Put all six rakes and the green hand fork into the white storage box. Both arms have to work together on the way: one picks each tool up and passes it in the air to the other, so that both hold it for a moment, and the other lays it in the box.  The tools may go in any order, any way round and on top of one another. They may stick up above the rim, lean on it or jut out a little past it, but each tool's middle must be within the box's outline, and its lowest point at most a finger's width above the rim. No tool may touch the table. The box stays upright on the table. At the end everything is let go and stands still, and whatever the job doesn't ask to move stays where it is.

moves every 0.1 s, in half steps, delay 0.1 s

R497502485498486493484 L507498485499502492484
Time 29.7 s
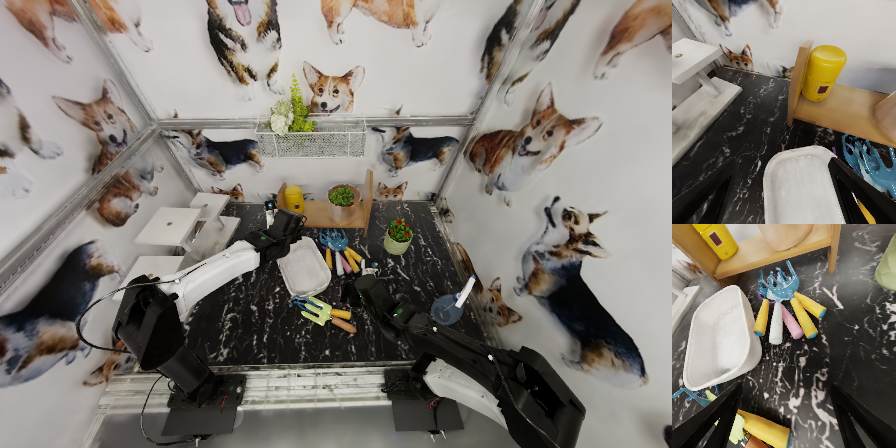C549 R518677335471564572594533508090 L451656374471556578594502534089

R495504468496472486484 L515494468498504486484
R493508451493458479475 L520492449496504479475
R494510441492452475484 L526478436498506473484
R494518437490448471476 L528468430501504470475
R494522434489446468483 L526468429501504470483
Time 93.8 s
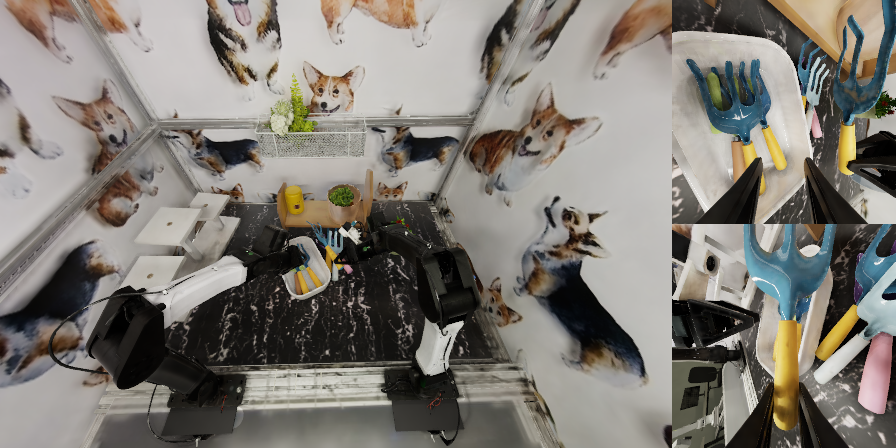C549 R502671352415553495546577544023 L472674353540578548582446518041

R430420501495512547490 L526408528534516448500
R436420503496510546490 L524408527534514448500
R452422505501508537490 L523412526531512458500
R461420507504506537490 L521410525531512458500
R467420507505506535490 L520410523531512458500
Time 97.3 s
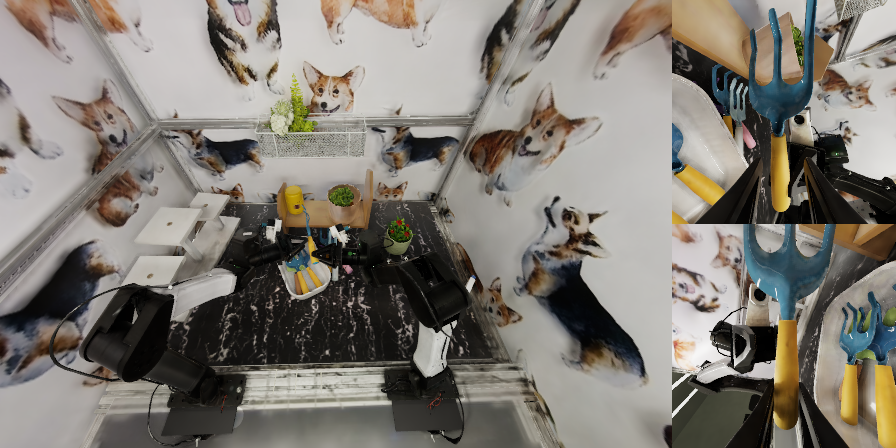C549 R484659352401506509508597522023 L478656360581526553536407490041

L507508508498500499500
L514510514497502497500
L527514521497502495500
L540518527497504495500
L542510528499502494500
L540496524504502495500
L531488519507500495500
L523488519505500497500
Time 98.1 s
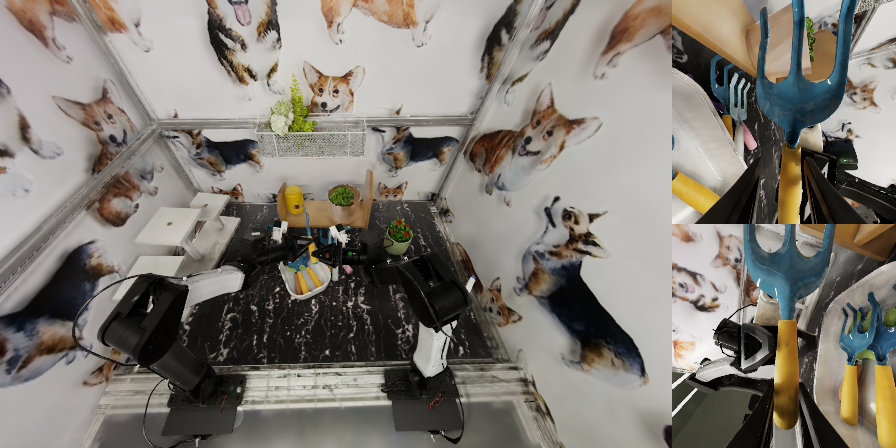C549 R484659352401506509508597522023 L482660362582527551535407493041

L519494518
L517496517
L514498514503500497460
L514498514503500497460
L513498513501500498480
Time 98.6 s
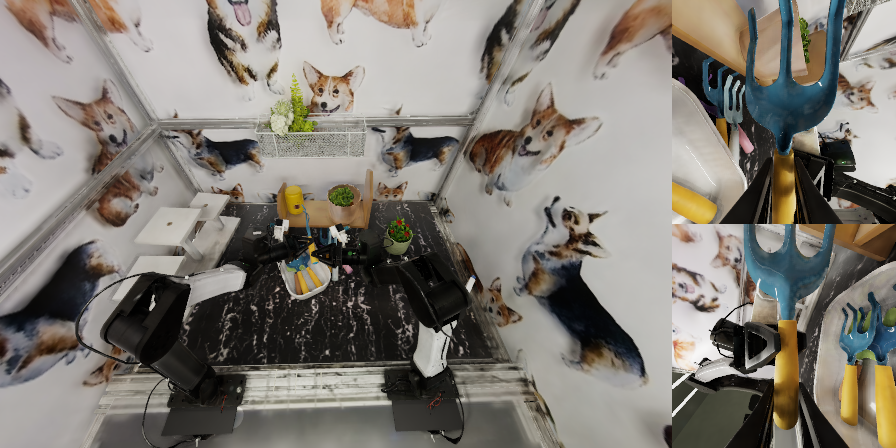C549 R484659352401506509508597522023 L483659363582525552534406491020

L514500511501500498482
L512500510501500498482
R497498495 L509498508501500498482
R495498493 L506498505
R493498492 L505498504
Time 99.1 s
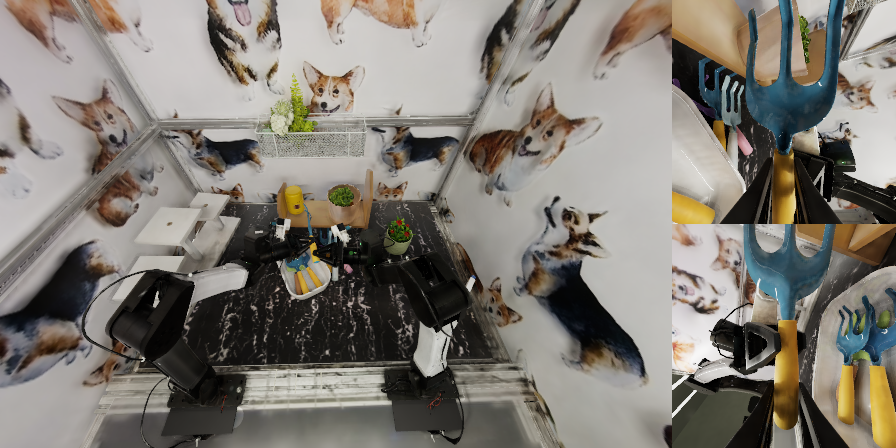C549 R485659353401507510509597522023 L484660364582525551534406491019

R493498492502496501520 L503498503
R495498491502496501520 L503498503
R495498491502496501517
R504504501 L496494499
R509506508 L493494499
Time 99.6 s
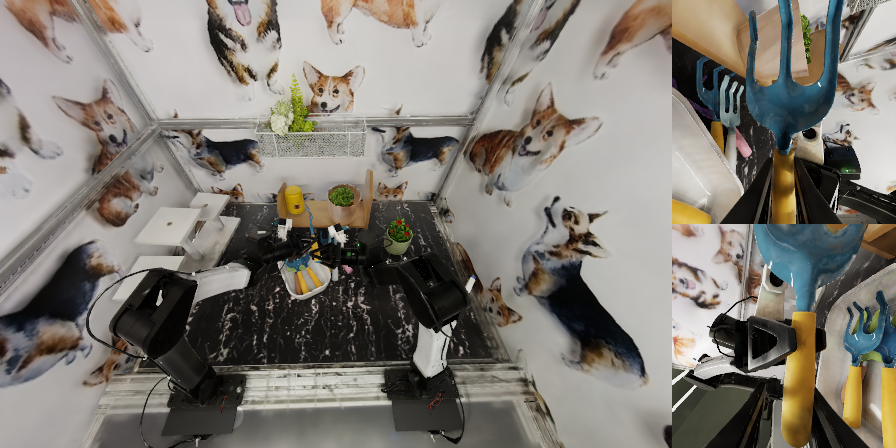C549 R483658351400506507507597524042 L485660365582525552534406492019

R509506508 L493496499
R524504512497504485500 L482494493495500516490
R536504513497504469500 L472492487488498531490
R560504518498506455500 L459492480483496543490
R576510517499506448500 L449494472481496549490
R582550504492504443500 L446518462476494555490
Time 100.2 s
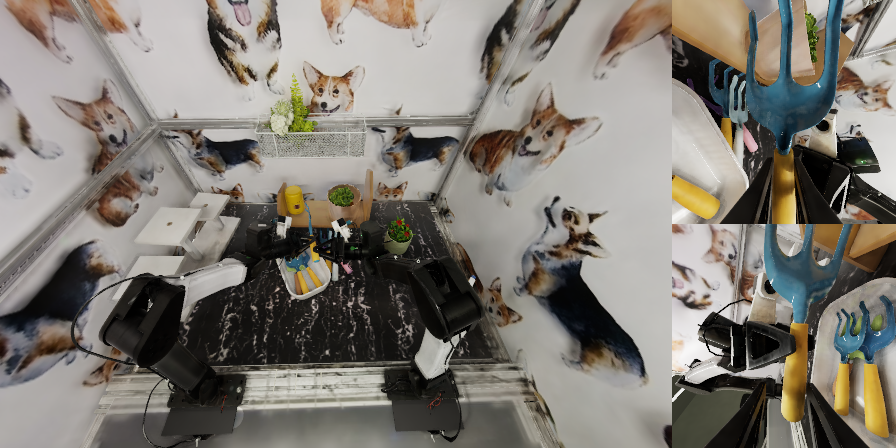C549 R488654355402516510518594527042 L483658364578536551544411495019

R583590489483504438500 L445546453470494560490
R574618478480504435500 L449564449467494561490
R567620471483504435500 L453564444467494561490
R554614474487504436495 L458558441470496560490
R548610479489504437495 L462552442471496559490
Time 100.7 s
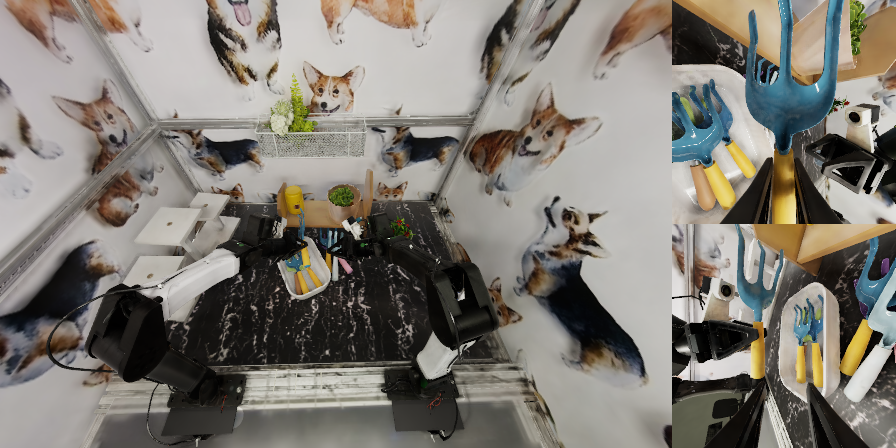C549 R499663356412546513547584526041 L476663360560565547570429509019

R537584483490502451500 L467540455477498545490
R530580485490502451500 L465548457475496547490
R523574485490502451500 L464558458474496548490
R518564487491502457500 L469556462475496541490
R518560487489504456500 L469552462473496543490
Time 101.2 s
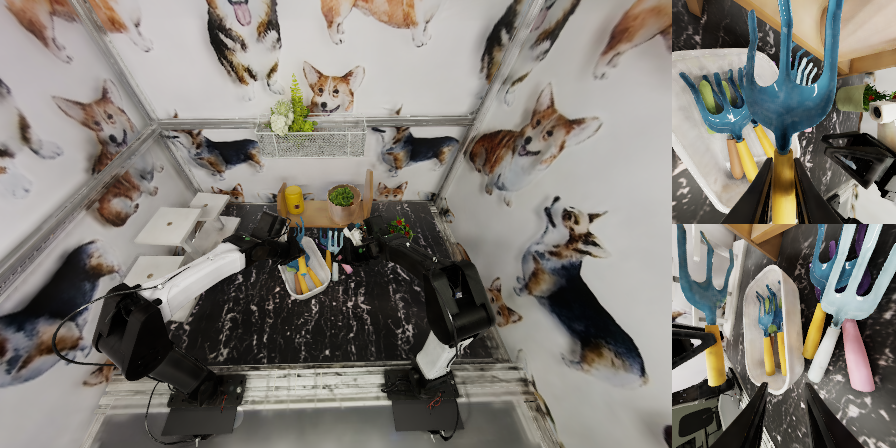C549 R504674355427567515568569524037 L473667354540582540585450516019

R523558488489504456500 L469546465476496542490
R520554488491504457500 L472538467477496541490
R521552486489504456500 L473538466476496542490
R523550485489504453500 L469538468475494544490
R523548485488506454500 L468536469475494544490
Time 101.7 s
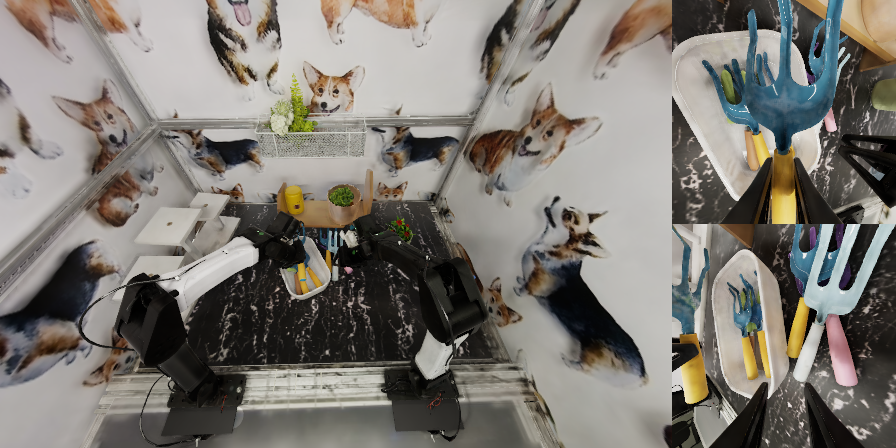C549 R504679355443580516581553524037 L472672352523592533593470520019

R524542483488504464500 L467536468473492550490
R525538482487504474500 L464536466468492556490
R525532484487504482500 L464530466474492546490
R521528483488504486500 L460524463478494534490
R517526485490504487500 L454518461483494525490
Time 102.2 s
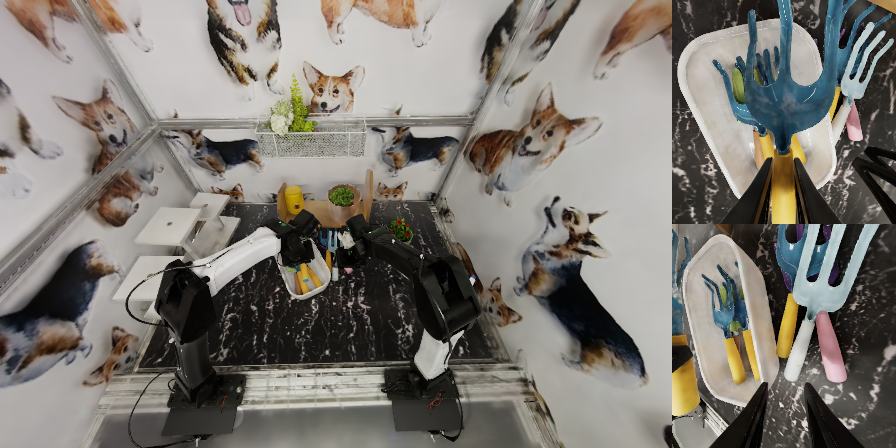C549 R505681355453587516587543523037 L473676352502597525597492523019

R515526484489502488500 L461510469487494520490
R513524484489502491500 L467510474487494516490
R507518488492502494500 L472508475489496514490
R503506493 L476508478490496512490
L483506483492498509490
